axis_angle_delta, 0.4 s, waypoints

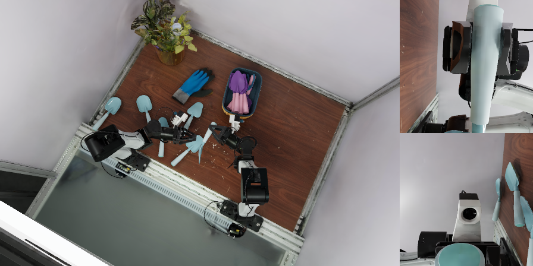R 280 1 171, 10 99 -1, -1 -1 -100, 24. L 205 56 160, 34 -94 -4, 5 -3 100, 53. Camera -36 -100 1482, 20 10 -97, 46 -89 0

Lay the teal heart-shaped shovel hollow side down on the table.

right position: 0.0 0.0 0.1; rotation: 0.37 -0.93 -0.01 0.1; gripper: 1.8
left position: 2.4 -4.8 0.9; rotation: -0.39 -0.72 0.57 2.0; gripper: 5.3
